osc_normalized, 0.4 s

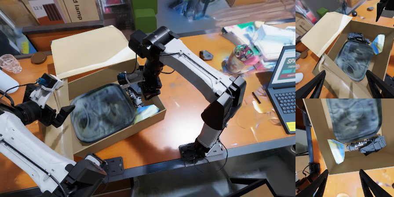R 243 -14 212, -11 23 -97, 99 5 -10, 75. L 217 278 290, 60 -41 -69, -69 -69 -19, 94. Camera -60 32 783, 42 -8 -90, -18 -98 0

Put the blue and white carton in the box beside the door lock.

[0.072, 0.042, 0.239, 0.103, -0.105, -0.275, -0.68, 0.000, 0.000, 0.000, 0.000, 0.000, 0.000, -1.00]
